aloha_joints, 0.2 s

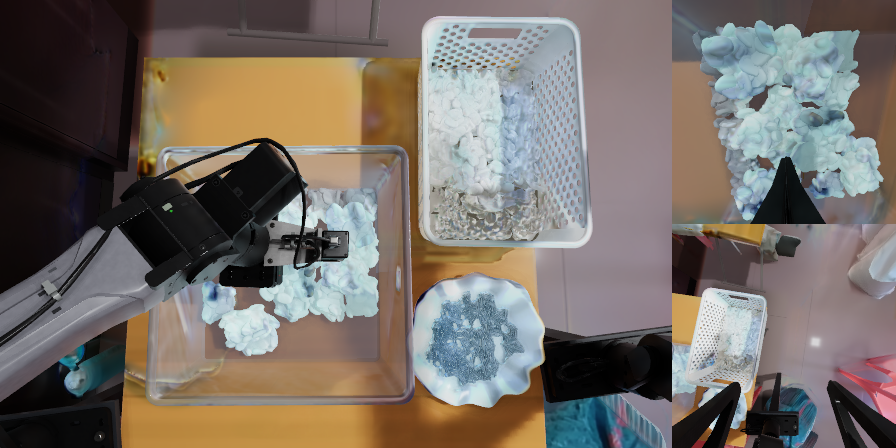R joints -13 76 98 -83 -6 -12, 278 -447 319, 47 1 -88, 1 -100 0, 92. L joints -55 116 90 -55 10 43, 217 47 74, -5 -21 -98, -99 16 1, 0. Camera 165 -30 651, 13 -1 -99, -13 -99 0
[-0.968, 2.023, 1.569, -0.956, 0.172, 0.748, 0.00, -0.228, 1.334, 1.713, -1.457, -0.104, -0.215, 1.00]

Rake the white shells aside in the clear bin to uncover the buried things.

[-0.983, 2.032, 1.469, -0.840, 0.157, 0.721, 0.00, -0.228, 1.334, 1.713, -1.457, -0.104, -0.215, 1.00]
